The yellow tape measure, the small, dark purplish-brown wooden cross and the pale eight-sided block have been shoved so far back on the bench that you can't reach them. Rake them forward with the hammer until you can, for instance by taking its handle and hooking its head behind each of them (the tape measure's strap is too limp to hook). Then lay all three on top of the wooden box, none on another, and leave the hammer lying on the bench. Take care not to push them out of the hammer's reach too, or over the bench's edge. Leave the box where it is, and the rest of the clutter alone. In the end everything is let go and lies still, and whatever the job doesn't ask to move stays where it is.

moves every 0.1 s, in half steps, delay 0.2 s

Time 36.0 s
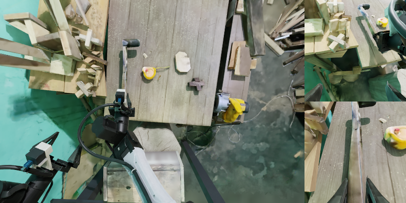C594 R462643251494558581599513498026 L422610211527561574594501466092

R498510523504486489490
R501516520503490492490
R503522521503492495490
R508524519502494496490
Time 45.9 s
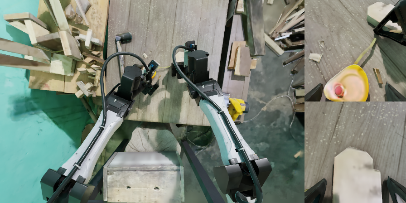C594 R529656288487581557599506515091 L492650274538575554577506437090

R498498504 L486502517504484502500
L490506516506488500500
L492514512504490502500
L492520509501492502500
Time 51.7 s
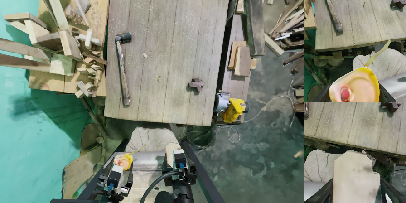C594 R516620191495584553599499511066 L468615186515575565596504474065

R488454437515514505490 L455478428509476492490
R487454438515514508490 L454478431509476492490
R485454439516514510490 L455488435509474492490
R482452439515514511490 L459498440511474491490
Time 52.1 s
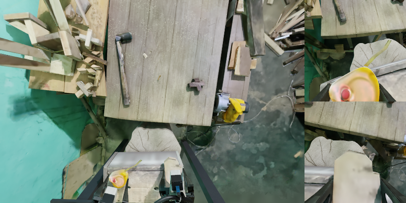C594 R515618176498584553599496510066 L464613171511575565597505478065

R479458442514516514490 L469520466511476488490
R470462452516516518490 L477534491512480487490
R465460472515514521490 L473538505512484495490
R468478493516512518490 L470532505510490502490
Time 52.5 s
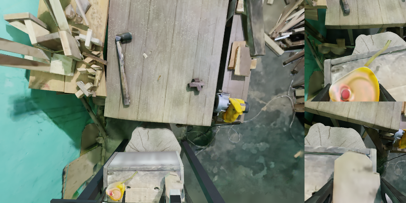C594 R515617162502584554599492509066 L462614161509574566599502484065

R473492505514510514490 L474524506508494503490
R479502510513506510490 L475520508508496503490
R484504509512504508490 L474518506507496505490
R492502509511502504490 L474514506507496505490
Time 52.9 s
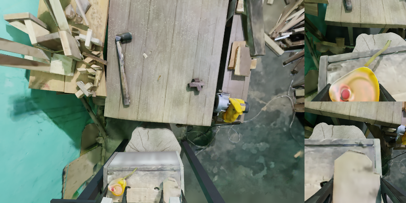C594 R513617158500583555600497504066 L462619161509573567599499488065

R494502508510500502490 L474508506507496505490
R494502508510500502490 L474504506507498505490
R494502508510500502490 L474502506507498505490
R494504508510500502490 L474502506507498505490
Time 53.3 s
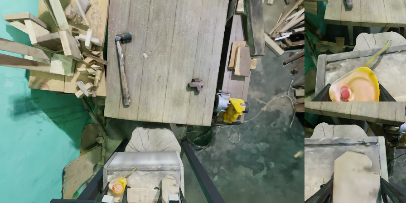C594 R512620158499583556600499503066 L461621161508573567599499489065

R492502509510500502490 L477502507507498505490
R492496509510500502490 L482498507507498502490
R495494507508500501490 L490496506506498500490
R497494505507500499490 L495496504
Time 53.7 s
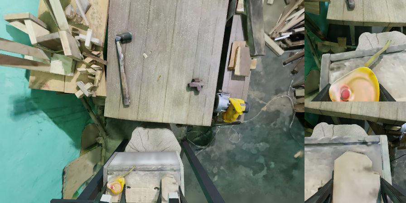C594 R512622159499582557600499503066 L459621161507573568599501489065

R497494505506500500490
R497494505
R497494505
R497494505
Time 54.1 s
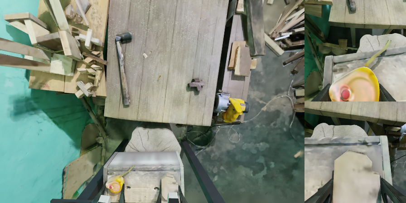C594 R512622159499582557600499503066 L459621162506571570599501489065

R495494504
R495494504
R496496501
R496496501
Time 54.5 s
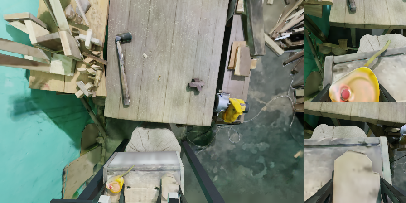C594 R512622159499581558600499503066 L459621162506571570599501490065

R496496501
R497498500
R497498500
R497498500
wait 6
R497498500500500500520 L499502498500500500523
R497498500500500500520 L500500500500500500523
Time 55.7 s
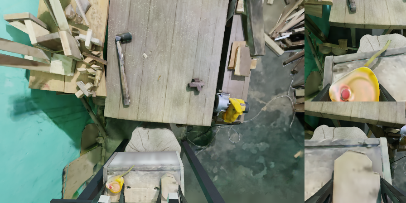C594 R512622160499581559600499503066 L459621162506571570599501490065

R497498500500500500517 L500502500500500500519
L499502498
hold
hold
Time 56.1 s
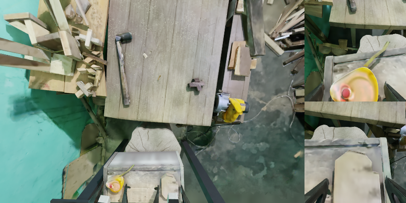C594 R512622159499581559600499503084 L458621162506571570599501490087

R498478501 L500482500
R500458500 L500464500
R498436504 L506440500
R495422507501500507500 L521422503501502492500
R502446533499498508500 L514422520499502490500
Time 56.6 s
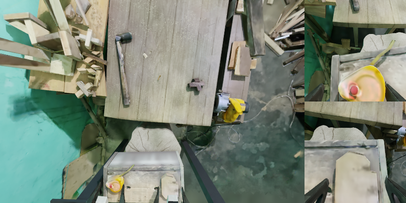C594 R512617159501581559600497503084 L455618161503572570599505490087

R514476556497496505500 L502428533501504492500
R530506572493494498500 L484446546497508497500
R537528568489488493500 L475462550497514503500
R545542562487484488500 L472472553495520507500
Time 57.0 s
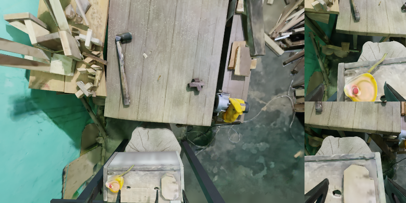C594 R511609168496579561600505500084 L454608166505571571600500494087

R544546557484482487500 L470480552494526508500
R540546556484480490500 L466490547492528512500
R538552554482480489500 L470496544491530511500
R540560550481478487500 L474496543489532509500
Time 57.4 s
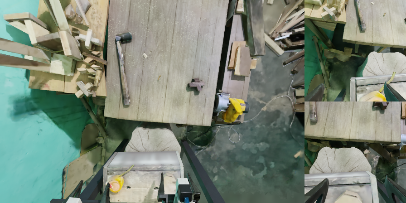C594 R516611181496580560600505500084 L447602176505570571600498495087

R539562548480478488500 L476494546491534508500
R536558548479480491500 L485488544493534504500
R532556549482480494500 L494480545496532501500
R523548554483480499500 L512472532500530497500
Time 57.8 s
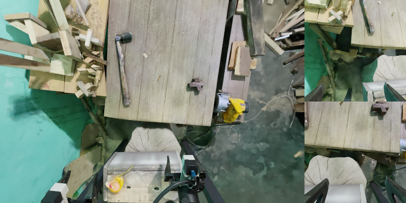C594 R522617194497582557600503502084 L437603184504573568600502492087

R516538562486480502500 L524468522506524495500
R513532568487480503500 L526472515506520495500
R512530569488482505500 L521470516508514494500
R513532568488482505500 L519470516508510494500
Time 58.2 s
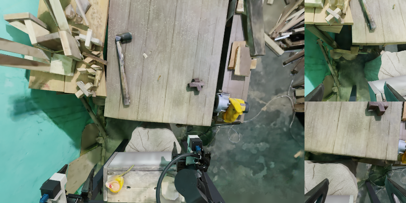C594 R528624204497586551600500505084 L435604187507577564599504484087

R512532569490482506500 L516470515508508494500
R513534571491482505500 L513476512506506495500
R513532571492484506500 L508486506
R514532569492484506500 L503494503
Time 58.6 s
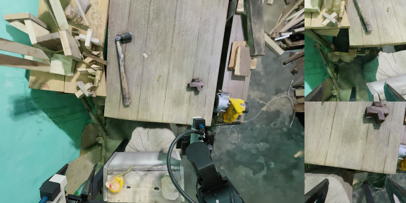C594 R532629217496588547600500508084 L436601188511575565598502480087

R516532571491484508500
R516534571491486508500
R517536567490486506500
R518538564488486508500
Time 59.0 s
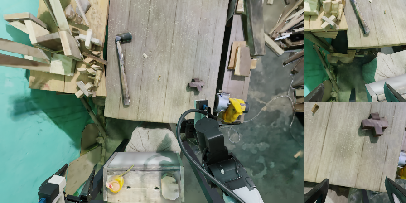C594 R537633232495589545599501511084 L437600189513574566598501479087

R517536567488486508500
R519536568491486508500
R518534564491486508500
R511528541492488506500
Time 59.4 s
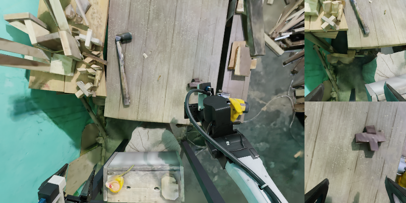C594 R540638243494591541599501513084 L437600189513574566598501479087

R509526535494488508500
R508526530494490508500
R508526530494490508500
R509526523494492508500
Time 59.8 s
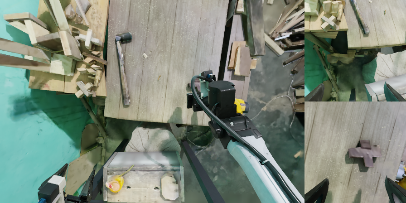C594 R543641253492592539599502516084 L437600189513574566598501479087

R506522513494492508500
R503520510494492508500
R504520507494492508500
R503520510494494508500
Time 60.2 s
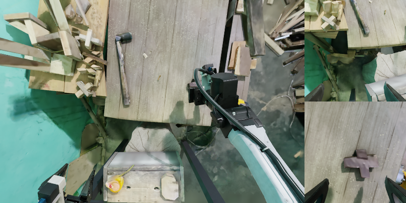C594 R544642257492592538599502517084 L437600189513574566598501479087

R505522509494494508500
R505522509494494508500
R505522506494494508500
R504520502494494508500
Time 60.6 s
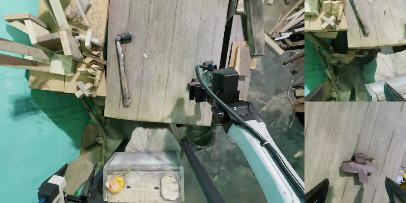C594 R545643260491593537598502517084 L437600189513574566598501479087

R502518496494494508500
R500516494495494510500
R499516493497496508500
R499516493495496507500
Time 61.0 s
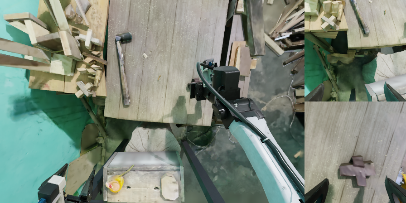C594 R546644261491593536598502518084 L437600189513574566598501479087

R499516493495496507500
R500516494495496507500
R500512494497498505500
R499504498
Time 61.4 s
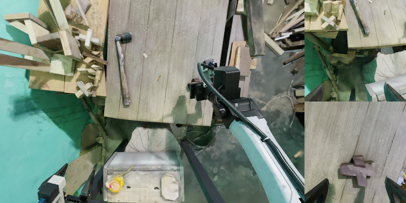C594 R546645260489593535598504519084 L437600189513574566598501479087

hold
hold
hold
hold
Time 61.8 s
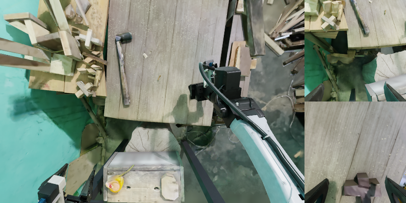C594 R546646260487593534598507519084 L437600189513574566598501479087

R507504486500496500507
R512510471502492499507
R521522453500490500500
R526518447499488498500
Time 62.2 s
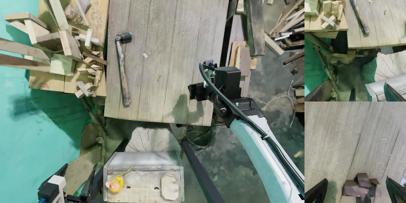C594 R546647260487593534598507520089 L437600189513574566598501479087

R518492469503490500500
R508478491508494501500
R500476506511496501500
R500482506510498502500
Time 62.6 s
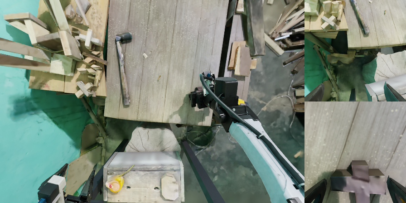C594 R550656251486594530597507525090 L437600189513574566598501479087

R500484503506498500500
R500490497
R500496497
R502502496
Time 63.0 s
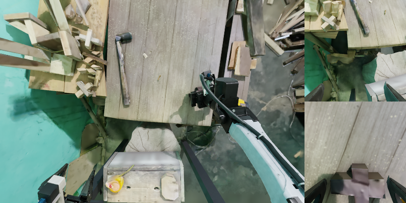C594 R549656252485593532596507526090 L437600189513574566598501479087

R500508494
R501514492
R502514487
R503514485
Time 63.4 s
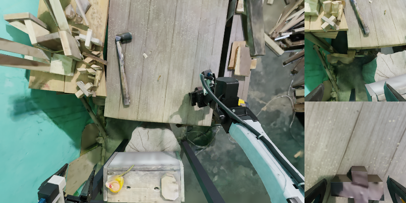C594 R549655254485593535596506526090 L437600189513574566598501479087

R503516485
R503516485
R503516485
R503514485
R501510489
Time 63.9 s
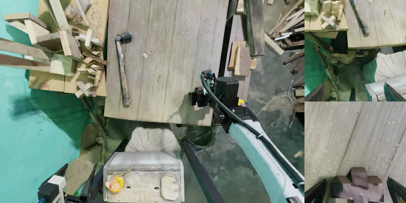C594 R549656253485593535596506527090 L437600189513574566598501479087

R500504494
hold
hold
hold
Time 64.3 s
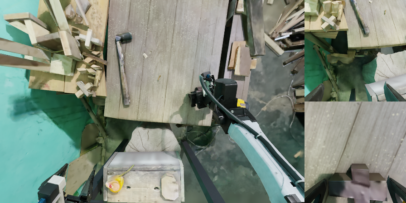C594 R549657252485593533596506526090 L437600189513574566598501479087

hold
R501498502501500502460
R501498502501500502460
R500498500500500500460
R500498500500500500460
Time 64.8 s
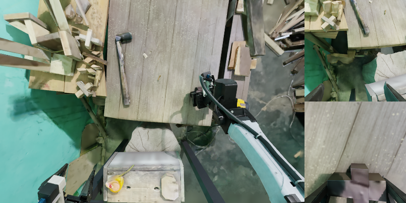C594 R549657252485593533596506526073 L437600189513574566598501479087

R500498500500500500460
R500476500
R500454500
R495428494
R488404495506498500490
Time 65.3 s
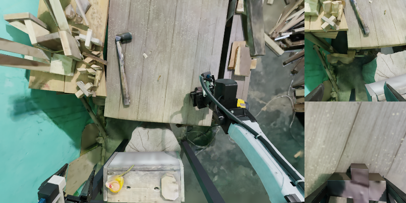C594 R549657251485593533596507527074 L437600189513574566598501479087

R473396486511494501490
R459396480514492501490
R449410465511490501490
R438424455510486499490
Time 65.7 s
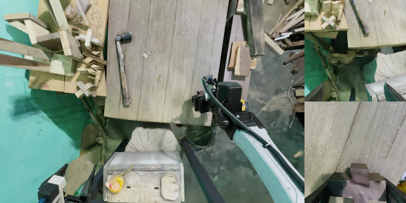C594 R549651246485594529596507527074 L437600189513574566598501479087

R439430453510488499490
R444428456512488498490
R447426459513490500490
R448426460513492500490
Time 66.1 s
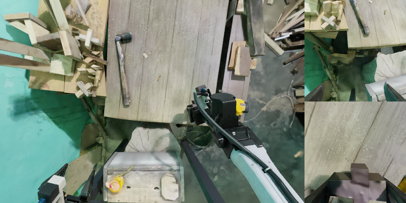C594 R541644235483595527594507534074 L437600189513574566598501479087

R448430458513492500490
R447432456512492498490
R448434455512492498490
R450434453512494498490
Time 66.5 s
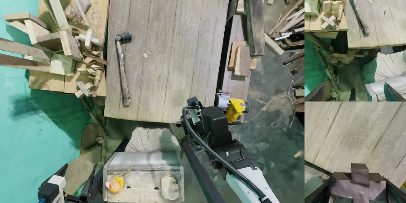C594 R533638225480594527591507542074 L437600189513574566598501479087

R454436450510494499490
R455440447509494498490
R455440447509494498490
R452442447509494498490
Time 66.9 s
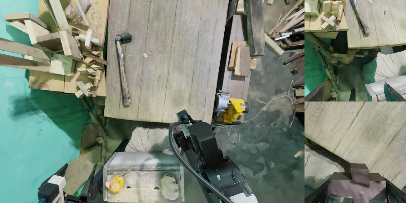C594 R525632215478594526587507548074 L437600189513574566598501479087

R453442448510494499490
R455442447510496499490
R456442445509496498490
R456444445509496498490
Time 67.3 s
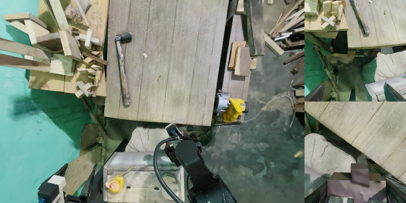C594 R517627205477594525584506554074 L437600189513574566598501479087

R456444448510496499490
R456446445510496499490
R456446445510496499490
R456448445510496499490
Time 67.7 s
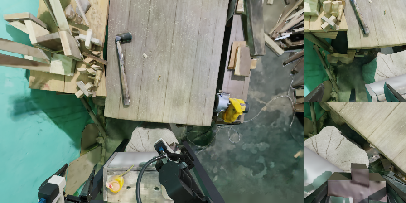C594 R508621193477595523579504561074 L437600189513574566598501479087

R456448445510496502490
R453446448511496504490
R450446448511496504490
R449446449511496504490
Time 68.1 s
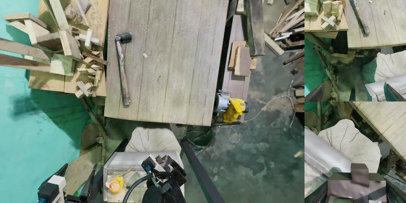C594 R502618182477595521575503566074 L437600189513574566598501479087

R443446451512498505490
R435442455513498510490
R434446454513498510490
R436454452513496510490
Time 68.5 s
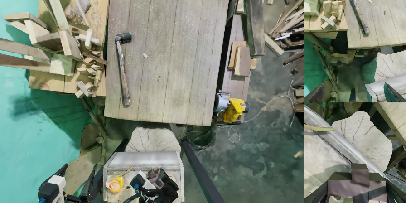C594 R496616170479596519570502571074 L437600189513574566598501479087

R438468455512498508490
R446482462511498507490
R458490478510502505490
R469500495510504505490
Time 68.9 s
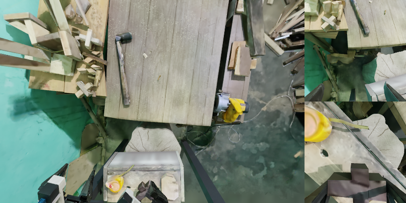C594 R487614159476595519565501576074 L437600189513574566598501479087

R474504506509506508490
R481508508508506506490
R493514504507504502490
R500514500506504498490
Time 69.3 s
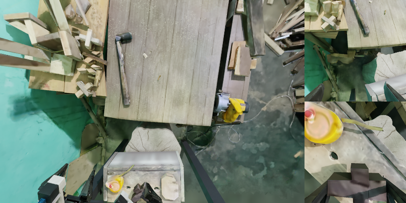C594 R484616158474594520565502576074 L437600189513574566598501479087

R500512500507502499490
R497510503508502501490
R500512503507502499490
R500514503506502498490
